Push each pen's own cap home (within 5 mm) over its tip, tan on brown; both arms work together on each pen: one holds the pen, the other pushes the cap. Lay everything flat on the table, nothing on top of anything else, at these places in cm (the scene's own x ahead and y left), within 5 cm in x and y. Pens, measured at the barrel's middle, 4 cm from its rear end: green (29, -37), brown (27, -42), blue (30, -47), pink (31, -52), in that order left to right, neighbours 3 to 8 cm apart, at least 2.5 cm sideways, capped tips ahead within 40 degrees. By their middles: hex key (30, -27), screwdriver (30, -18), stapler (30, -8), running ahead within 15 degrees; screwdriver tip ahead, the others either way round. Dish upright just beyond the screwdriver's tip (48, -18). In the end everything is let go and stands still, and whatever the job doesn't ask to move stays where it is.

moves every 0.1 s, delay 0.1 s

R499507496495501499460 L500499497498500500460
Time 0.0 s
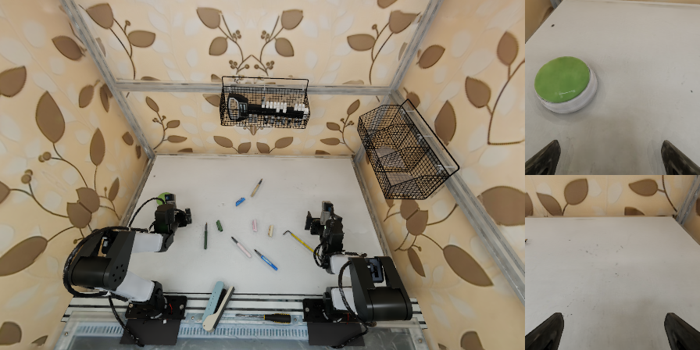C550 R562708371502533594600500498093 L408718377484557581598501519093

R498514493490503499460 L500498494495500500460
R491517488483504498467 L514488499493503500461
R486516485479506497488 L529476508493506500481
R480509485477506497494 L554474522494511499490
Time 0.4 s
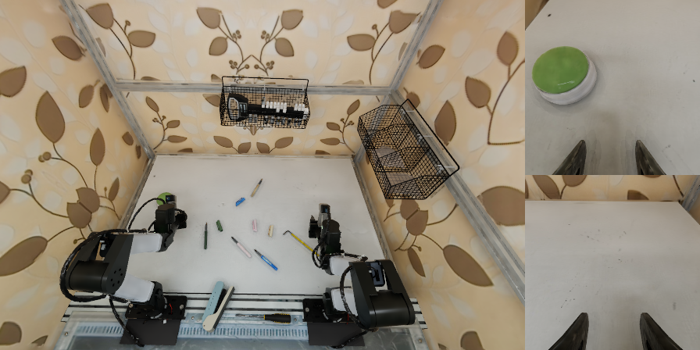C550 R559713368502543590600498499045 L410719375485562577599503516041

R477508484475507497500 L567483527492513499500
R473510480472508497500 L573498525488514500500
R470510477469508498500 L572508524485513501500
R468510474467509498500 L571509523484513502500
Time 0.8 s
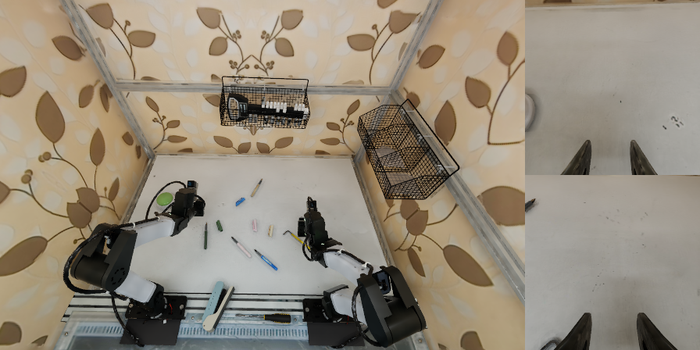C550 R547712365501561579600497501042 L435711385501565576600501497036

R468510472465511497500 L572506523485514502500
R462509470462511498500 L572504523486514502500
R457508468461511500500 L571506521485515502500
R452506474464511503500 L567507519486514503500
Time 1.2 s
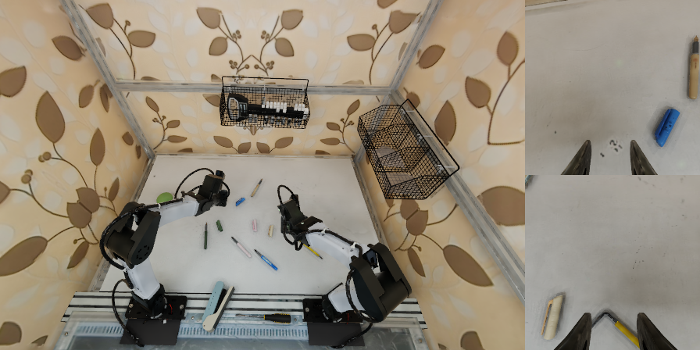C550 R530713361503582557600498499042 L460712396512574566598501481036

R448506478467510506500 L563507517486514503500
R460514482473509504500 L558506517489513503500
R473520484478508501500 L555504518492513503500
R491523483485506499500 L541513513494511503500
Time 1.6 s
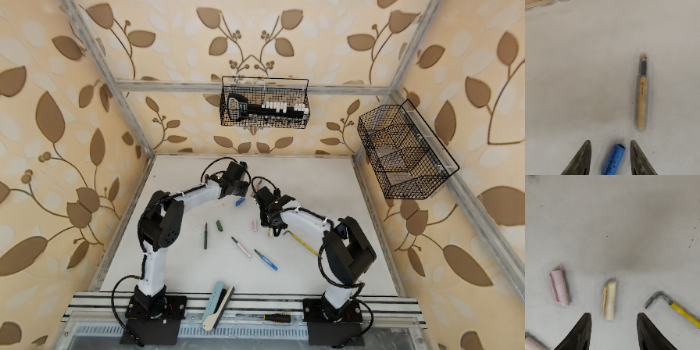C550 R512715359500594533600503492042 L483711405521579558595499467036

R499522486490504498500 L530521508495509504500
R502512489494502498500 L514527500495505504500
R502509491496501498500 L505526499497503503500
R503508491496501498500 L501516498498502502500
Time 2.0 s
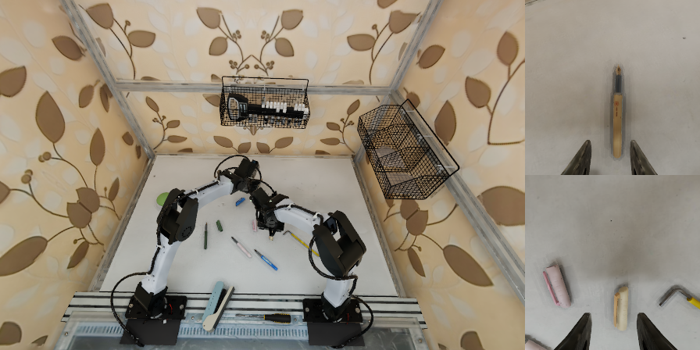C550 R510719357500597526599503488042 L492717408524581553592499461036

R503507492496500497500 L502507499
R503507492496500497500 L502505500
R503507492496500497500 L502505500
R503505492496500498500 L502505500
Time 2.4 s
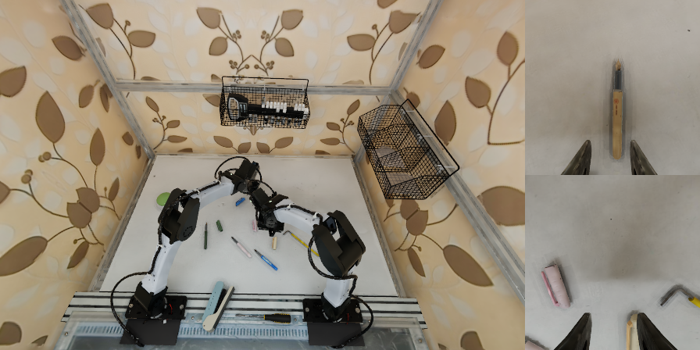C550 R510720357501597525599503487042 L492718408524582552592499460036

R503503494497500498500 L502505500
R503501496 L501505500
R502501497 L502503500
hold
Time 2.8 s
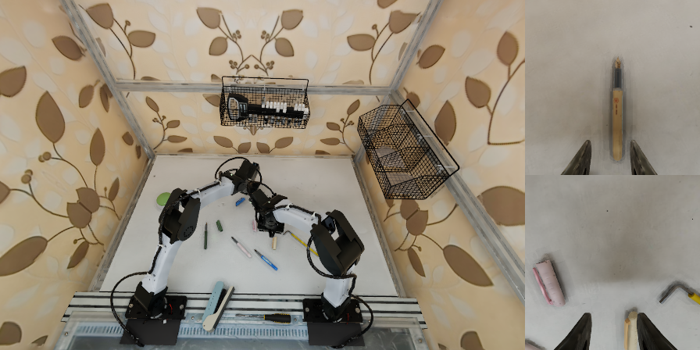C550 R510721355502597522599501487042 L492720408523583551591499460036

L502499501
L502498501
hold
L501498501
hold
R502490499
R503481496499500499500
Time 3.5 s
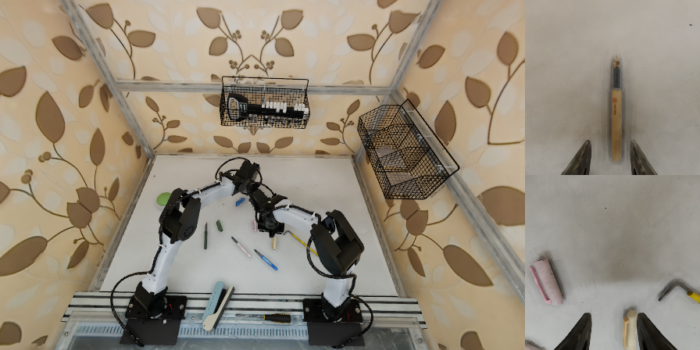C550 R511721355503598522599500487042 L492720408523583551591500459036

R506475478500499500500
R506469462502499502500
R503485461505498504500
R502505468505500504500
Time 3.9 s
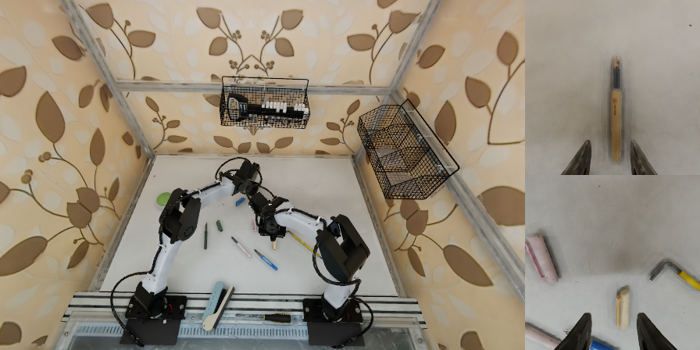C550 R512717347503598520599499490042 L492720408523583551591500459036

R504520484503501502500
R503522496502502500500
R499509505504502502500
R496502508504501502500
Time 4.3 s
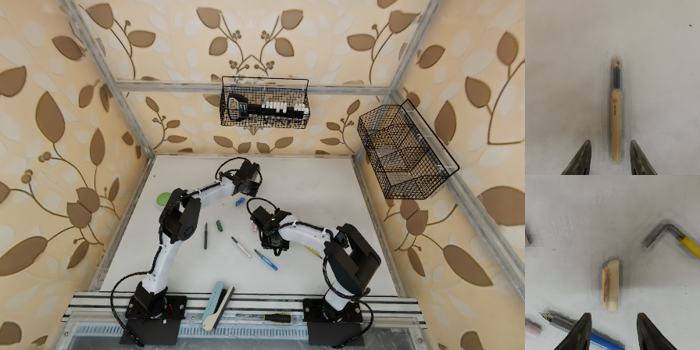C550 R514722338503598519600498490042 L492720408523583551591500459036

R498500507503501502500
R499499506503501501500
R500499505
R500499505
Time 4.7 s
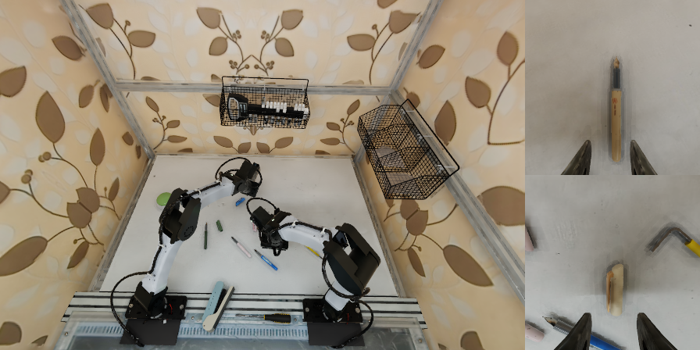C550 R513723339502598521599500490042 L492720408523583551591500459036

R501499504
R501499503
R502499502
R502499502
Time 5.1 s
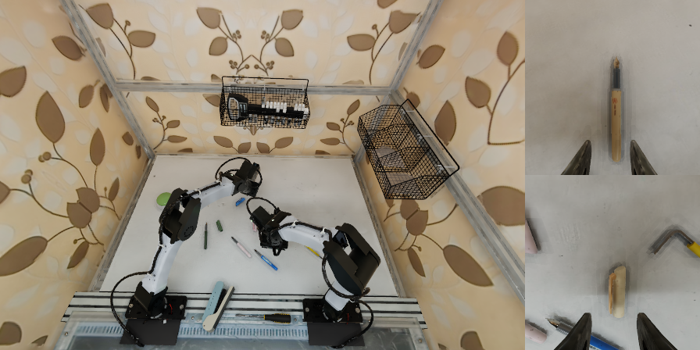C550 R513723339501598522599501490042 L492720408523583551591500459036

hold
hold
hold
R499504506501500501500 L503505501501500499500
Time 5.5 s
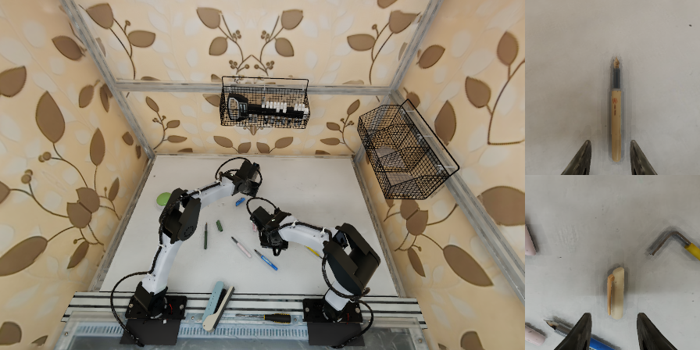C550 R513723340502597522599500490042 L492720408523583551591500459036

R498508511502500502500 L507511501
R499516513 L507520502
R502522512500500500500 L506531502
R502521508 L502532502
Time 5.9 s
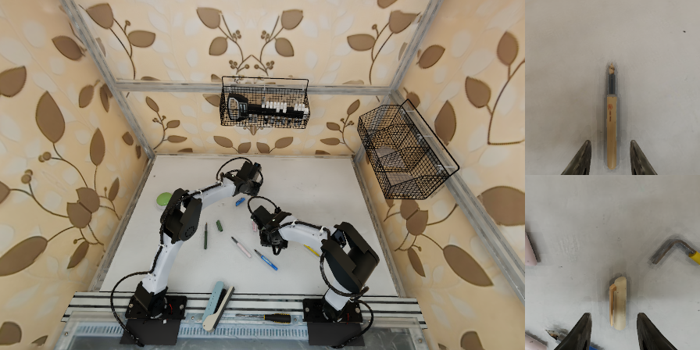C550 R513725342501597524599502488042 L495721409525581553591499458036

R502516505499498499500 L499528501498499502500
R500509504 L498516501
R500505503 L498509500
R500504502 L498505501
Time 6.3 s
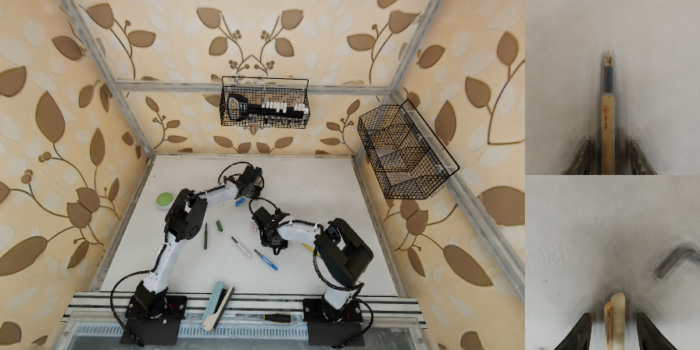C550 R514729343502597523599501488042 L495728409524582552591499458036

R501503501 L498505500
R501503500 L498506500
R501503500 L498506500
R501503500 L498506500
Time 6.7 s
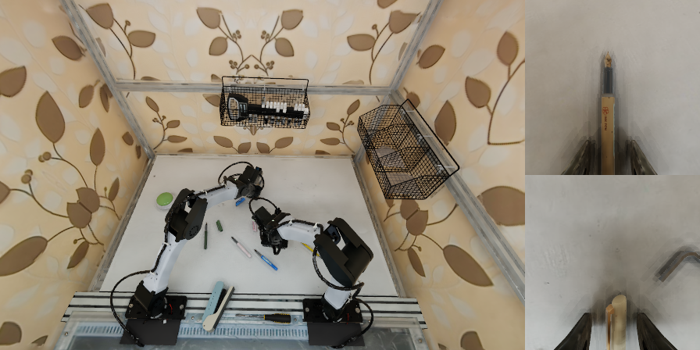C550 R514729344502597524599501488042 L495728409525582552591499458036

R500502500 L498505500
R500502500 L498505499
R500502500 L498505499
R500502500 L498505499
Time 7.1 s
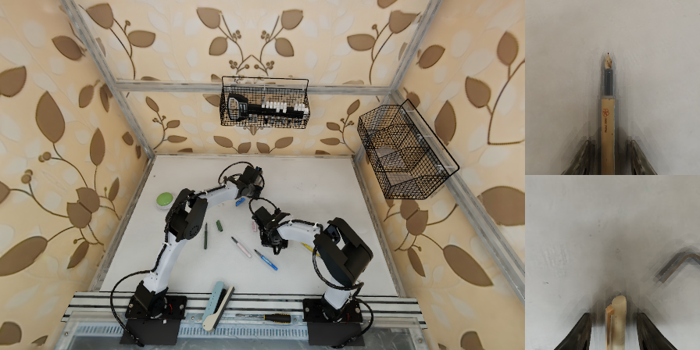C550 R514729344502597524599501490042 L495728409525582552591499458036

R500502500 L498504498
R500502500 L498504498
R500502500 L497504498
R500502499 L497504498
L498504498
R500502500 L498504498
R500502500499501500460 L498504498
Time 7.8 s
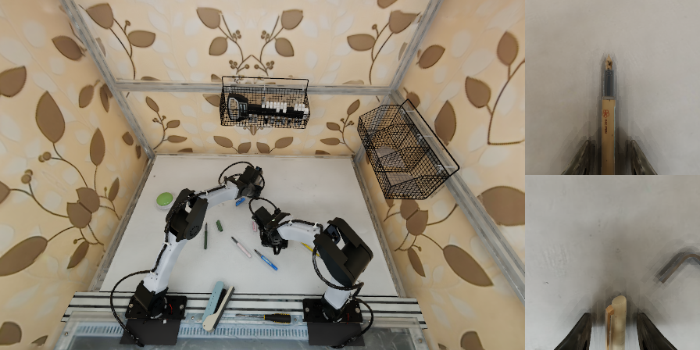C550 R514729344502597524599501490042 L495728409524581553591500459036

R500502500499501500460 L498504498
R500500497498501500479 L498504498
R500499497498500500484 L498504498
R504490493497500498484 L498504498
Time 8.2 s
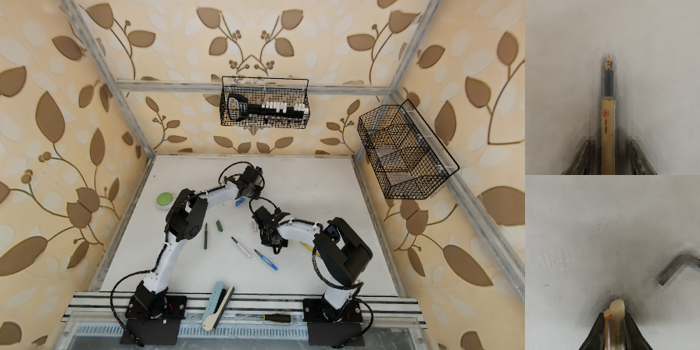C550 R514729344502597524599501489017 L495728409524581553591500459036

R507481490495500497484 L498504498
R501460497497501502490 L498504498499500500463
R492440508500501508490 L498504498499500500463
R480434537505503524490 L499504497498501500484
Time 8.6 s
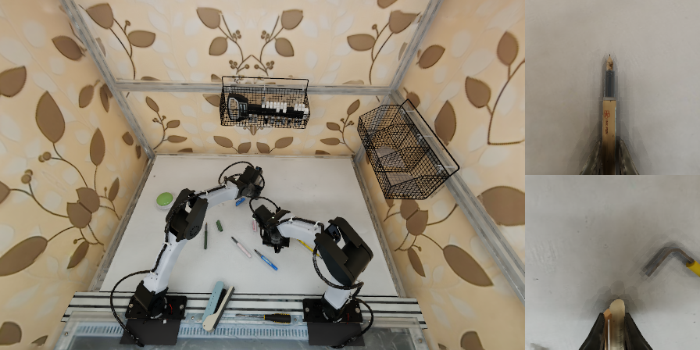C550 R516726343505598520599498488017 L495728410524581553591500459013

R473438559507504536490 L500504496498501500490
R476453573509505541490 L498496493497501501490
R474462580511504543490 L496487491495501502490
R471468581514502542490 L499464486496501499490
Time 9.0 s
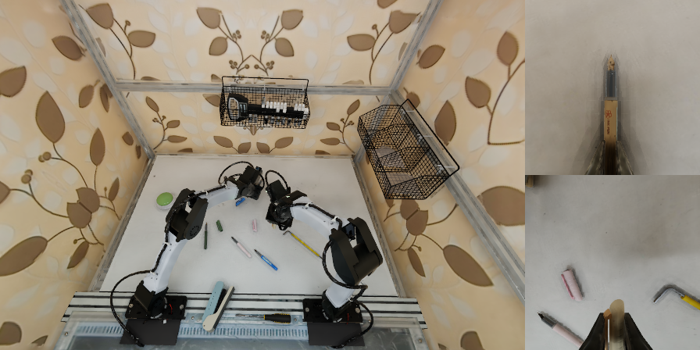C550 R513712363480594527594527478017 L495728410524581553591500459010

R471467583516502541490 L502441482496501496490
R474467573516503535490 L507433465497501488490
R477466565516505531490 L514426453499500479490
R477468540512503523490 L520426441501499473490
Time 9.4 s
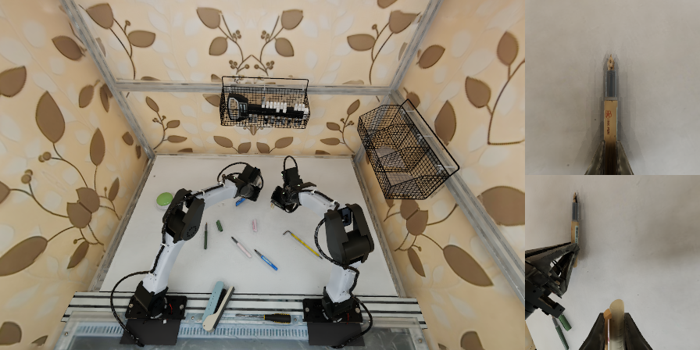C550 R511712386456582537579555472017 L492725401523587544592496460010

R478470520509501518490 L527427441503498468490
R480471510507499513490 L528432442504496465490
R483473506506499510490 L526437441503494464490
R486476504506499507490 L523443447502494467490
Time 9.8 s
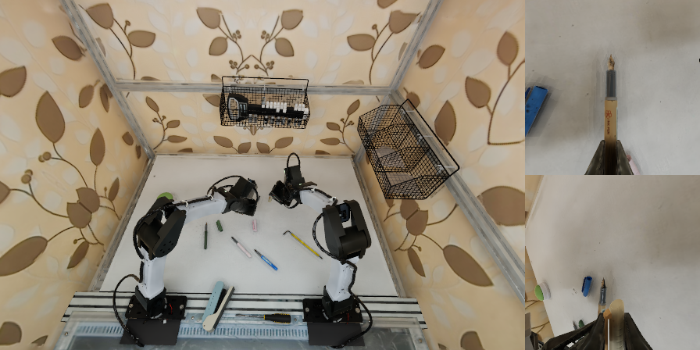C550 R509710392448574542570565472017 L493719375537586536591476465010

R487478503505498506490 L523445454502494469490
R488478503505498506490 L524448478505495474490
R488478503505498506490 L522452496506495479490
R490479503505498505490 L521455510508497483490
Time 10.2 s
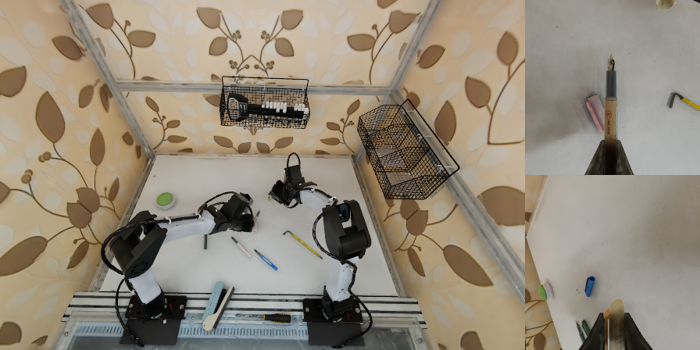C550 R508709392447573543569567471016 L495715357548581533587459473010

R492481503505499504490 L517457512509498486490
R493483502504499503490 L515459511509500487490
R495486502504499502490 L514460510509500488490
R497491501 L514460510509501489490
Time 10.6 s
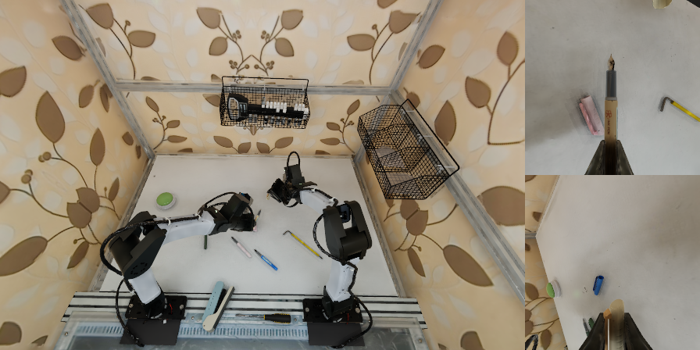C550 R506706393444570544567570474016 L497714358551579534586455476010

R500496501 L512463509509501490490
R500499501 L510471507507501493490
L507482506505500495490
L504492503
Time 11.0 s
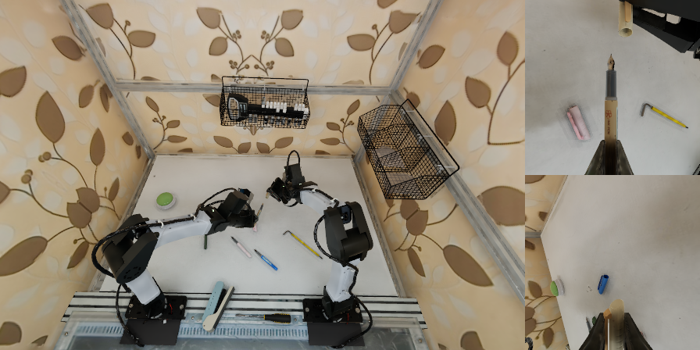C550 R506704393443569545566571475016 L499705359557573538582450473010

L503497502
L502498501
L501499501
hold
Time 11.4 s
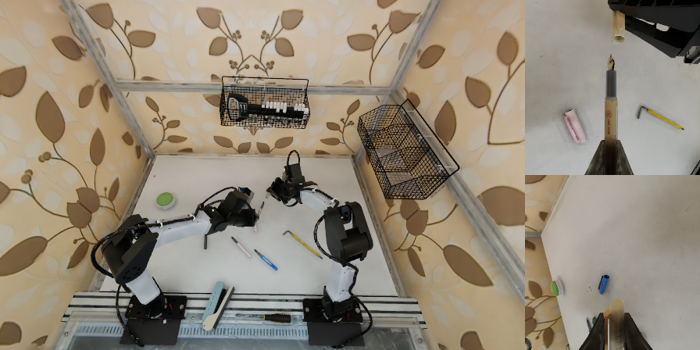C550 R506704393443569545566571475016 L500704360558571539581449472010

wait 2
R501502500
R499502499499499499490
R496503497499498500490
R496504495
R496506492
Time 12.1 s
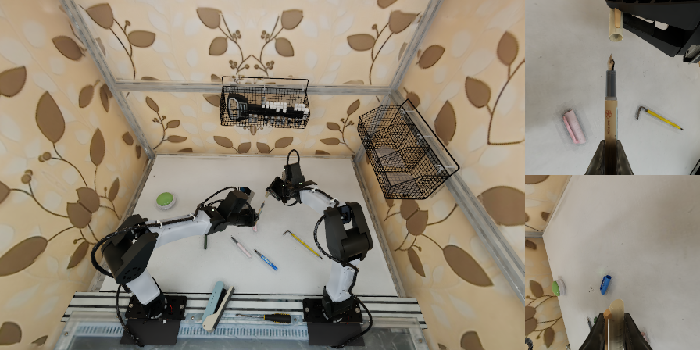C550 R505703394443568546566571476016 L500704360558571540581449472010

R498506493
R499506494
R501506495
R501506495
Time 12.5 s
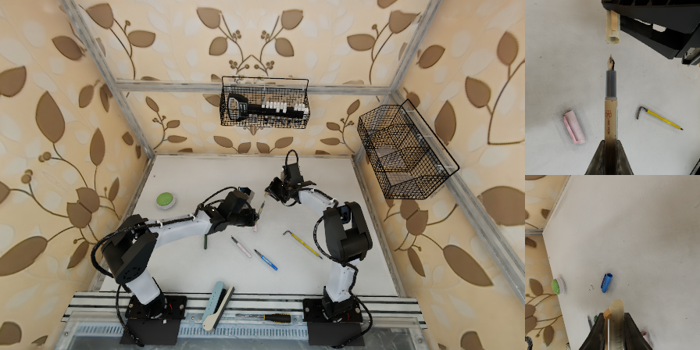C550 R504703393442568545566571477016 L500704360558571540581449472010

R501506495
R501506495
R501506495
R501505496
R500503497
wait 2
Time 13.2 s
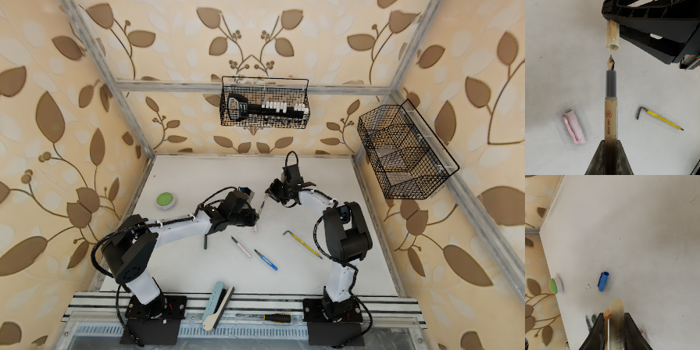C550 R504705392443569544567571476016 L500704360558571540581449472010

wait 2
R498499498500499500490
R497500495499498500490
R496500492
R495499490
R493499484500499500490
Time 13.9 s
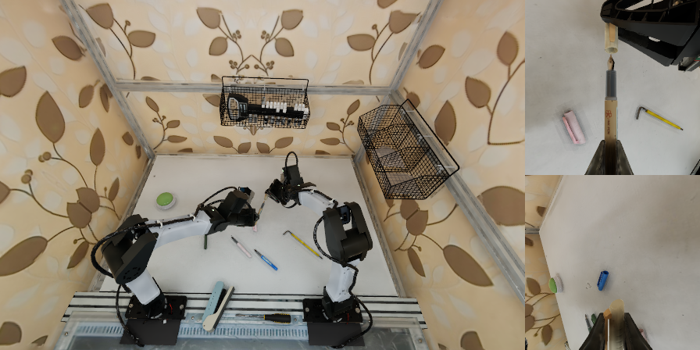C550 R504705391442569543567571476016 L500704360558571540581449472010

R493498481
R492499477
R492499476
R490499473 L503502509
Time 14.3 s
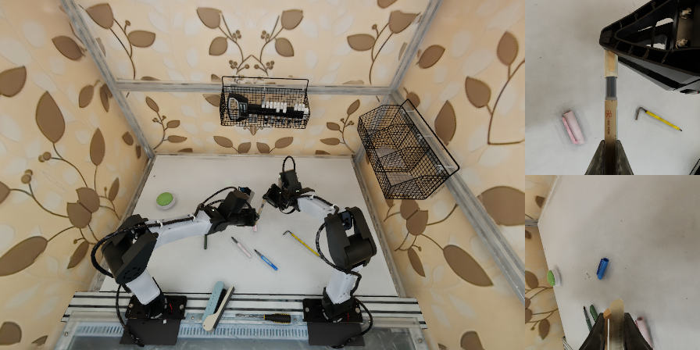C550 R501705384442569543567570478016 L500703360558571540581449473010

R488499470 L506502518499502502490
R489500471 L509502526
R481502464497497502490 L509501536501499500490
R475500465495494504490 L504498535503495498490
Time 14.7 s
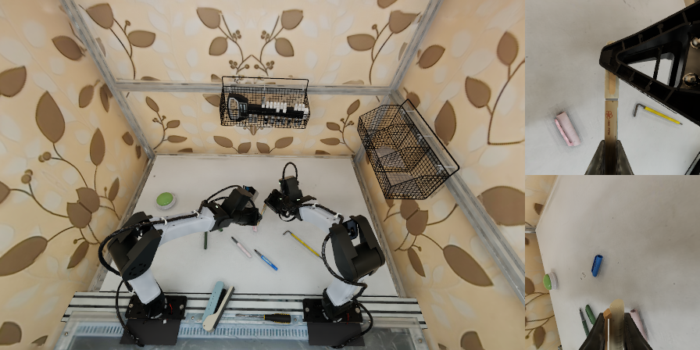C550 R504705380449570550568568475016 L504704360559574533580450468010

R470498467494490506490 L499496534505492497490
R473496485493488508490 L491494517507490497490
R478495503492487509490 L485494501507489497490
R478495503492487509490 L485494502507489497490
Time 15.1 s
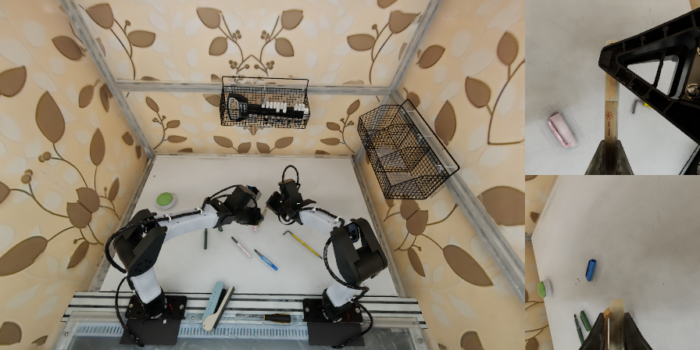C550 R505706379452570553570567474016 L504705359560575529580449467010

R481496501492490508490 L487495504506491498490
R489499498494494506490 L494499505504495499490
R493502497494496504490 L496502503503497500490
R493503497494497504490 L495502502502498501490
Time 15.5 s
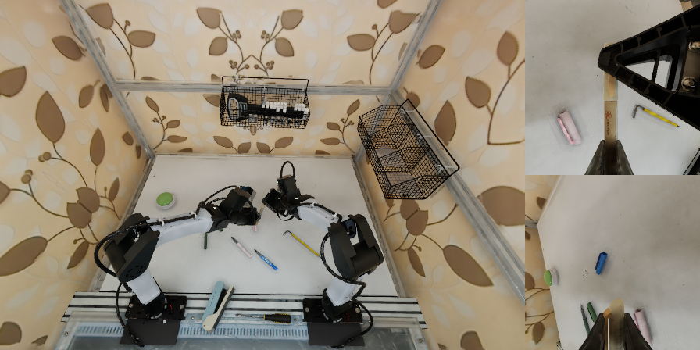C550 R501704380445569548569569479016 L502703360559572536580448471010

R494503497494497504490 L495502502502498501490
R494503497494498504490 L495502502502498501490
R495501497495499503490 L497501502
R496500497496499503490 L498499503
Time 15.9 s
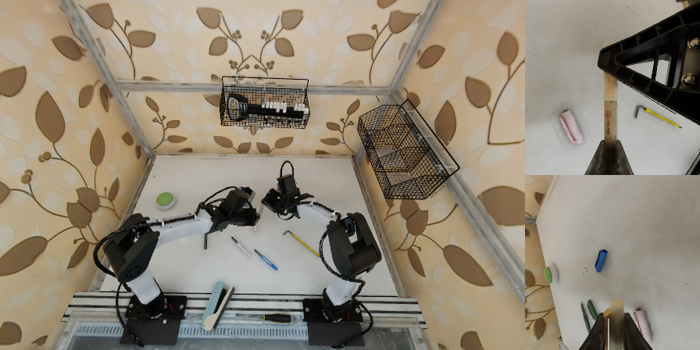C550 R500705380443570544569569479016 L501704360559572537581449472010

R498499498497500502490 L499499503
R499499498498500502490 L499500502
R498500498
R498500498
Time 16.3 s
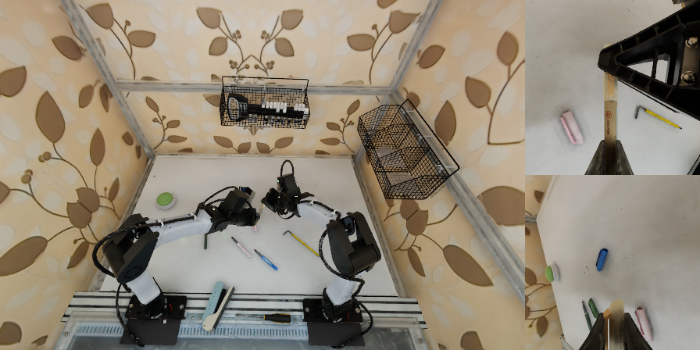C550 R500705380443570543568570478016 L501704360559571538581449471010

R498500498
R498500499
R498499499
R498499499
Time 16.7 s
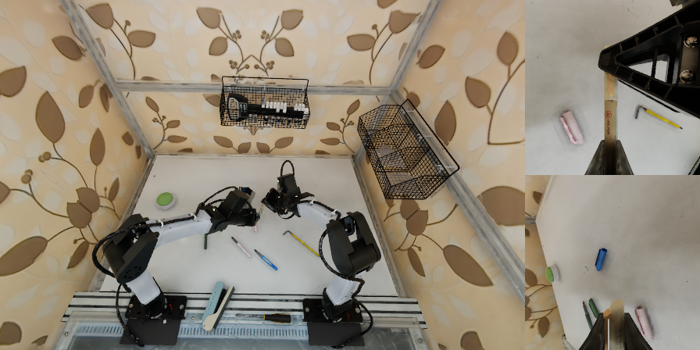C550 R500705380443570543568570477016 L501704360559571539581449471010

R498499499
R498499499
R498499499 L500500501500500500532
R498499499 L500500501500499500532
L500500499499500500524
R508502508505503495490 L501501494497502500500
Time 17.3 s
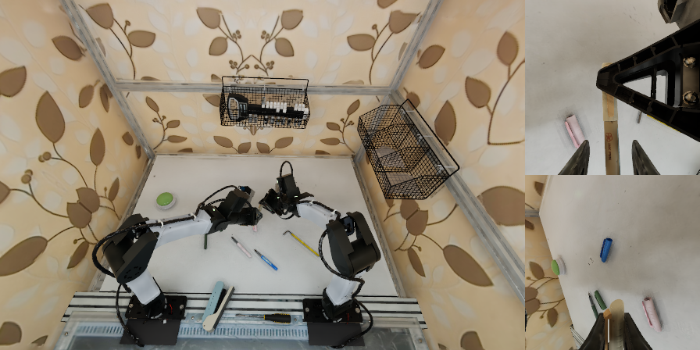C550 R497704377437568537564573475016 L500703362557571542582451472040

R512503512506505493490 L496498488496503500500
R512503512506505493490 L490494484495502501500
R511503511506504493490 L466492478497497507500
R510502510505504494490 L445487474500491512500
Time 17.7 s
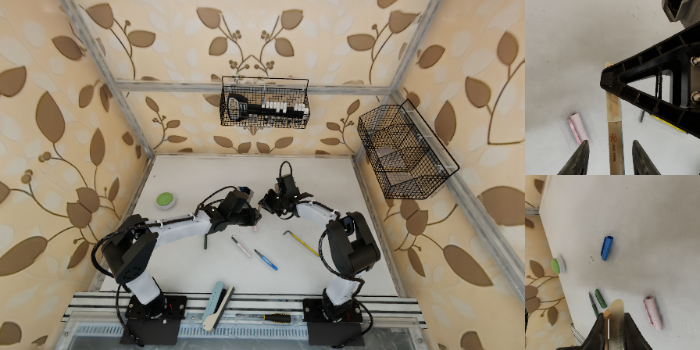C550 R497704377437568538564572476016 L498704361556572542583452472040

R512506502501502491490 L423495470503483520500
R514510495496500489490 L411508469504477526500
R521514485491496479490 L406522465502475530495
R528517477487493471490 L405529462499474531495
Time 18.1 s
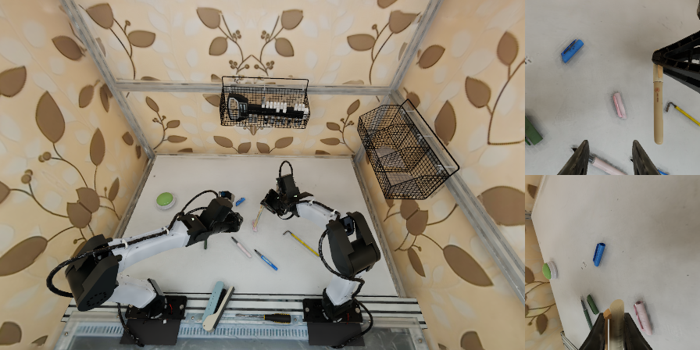C550 R500706378444573539570567476016 L477701354536575555593467484040

R536518476488489460490 L414529464497475527500
R541523473488485451490 L421527468497476523500
R536534471490481448490 L443532476497481516500
R531541471492478449490 L461538481497486510500
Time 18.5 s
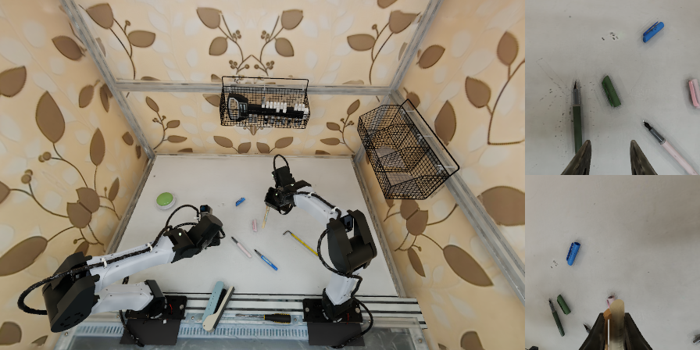C550 R507706376467588533590541483016 L453709346504579561599490506036

R524551476493483461490 L477535486496492507500
R519555484495489474490 L486528490496495505500
R516547490496495484490 L494515494497498502500
R514540490496498490490 L497508495
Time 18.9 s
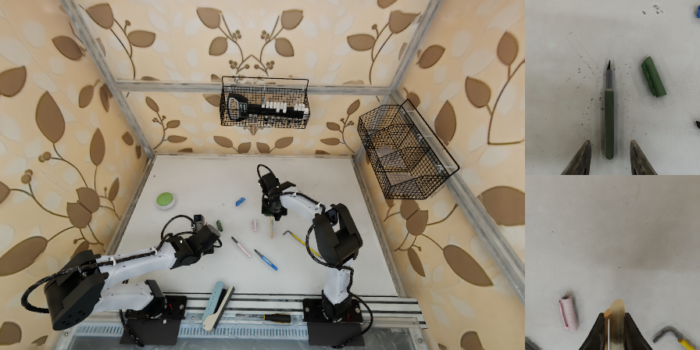C550 R511718371492596527600509499016 L444719342493581559599498514036

R510531491496499493490 L498504495
R509527490496500494490 L497504495497499502500
R508522489495500495490 L496504494497499502500
R508519488495501495490 L496505494497499502500
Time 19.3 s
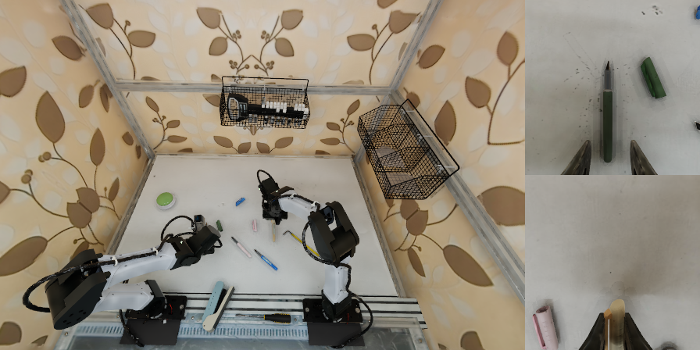C550 R513724371495596527600505501016 L445719343494580559599497514036

R508517488495501495490 L496505494497499502500
R508516488495501495490 L496504494497499503500
R508516488494501495490 L496504495497500503500
R508516487494501495490 L497502496
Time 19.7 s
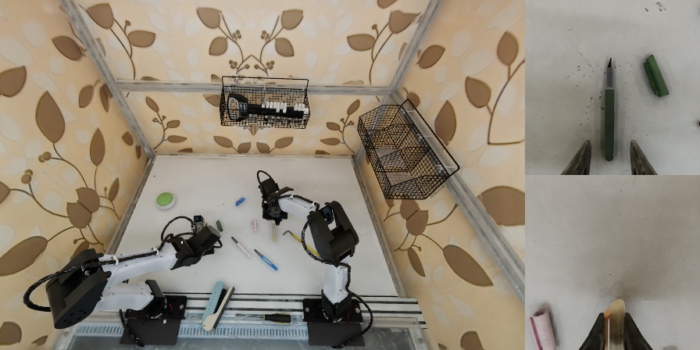C550 R513725371495596527600505501016 L444720342493581558599498515036

R507514488494501496490
R506509490496501497490
R504503494497501498490 L501498501
R502501497 L502498502
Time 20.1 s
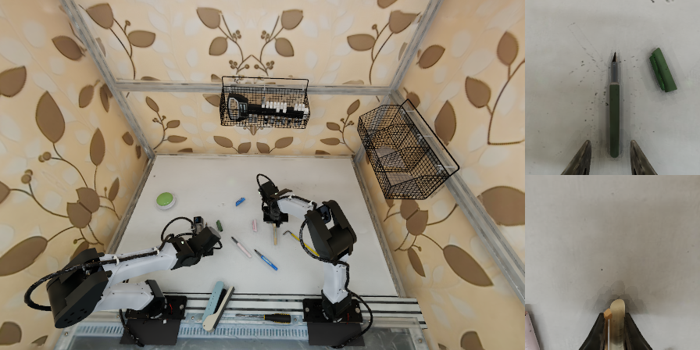C550 R515728368499597523600501501016 L443721341491582557599501515036

L502498502
L502498502
L502498502
R499499502 L502498502
